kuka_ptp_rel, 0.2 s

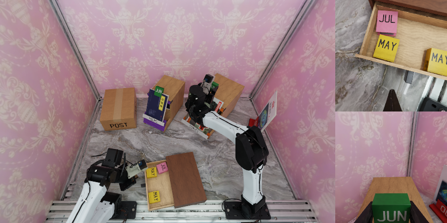R joints 33 117 94 26 75 -1, 513 -170 322, 74 -67 2, -67 -74 -2, 46. L joints -10 39 30 -63 24 51, 124 213 90, 22 -44 -87, -90 -43 -1, 0. Camera -122 61 885, 63 0 -77, 0 -100 0

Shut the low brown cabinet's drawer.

R: PTP_REL {A1 0.07, A2 0.07, A3 -0.21, A4 0.48, A5 0.07, A6 -0.23}
R: GRIP(0.0)
